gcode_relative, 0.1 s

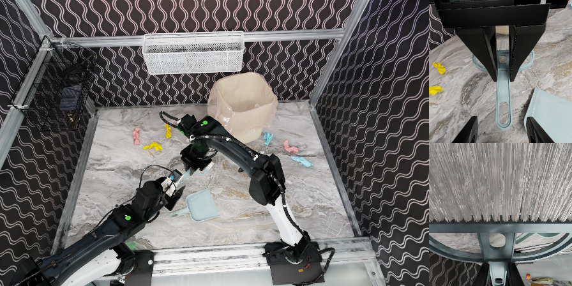R 288 61 146, -18 35 -92, -65 -74 -16, 17. L 236 108 148, 71 -48 -52, -64 -75 -19, 50. Camera -137 -6 974, 55 -3 -83, -6 -100 0

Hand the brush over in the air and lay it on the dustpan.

T1 G91 G1 X0.5 Y0.7 Z0.6 A0.0 B0.0 C0.0 S3.0
T2 G91 G1 X2.0 Y-1.1 Z-1.5 A0.0 B0.2 C0.1 S50.2
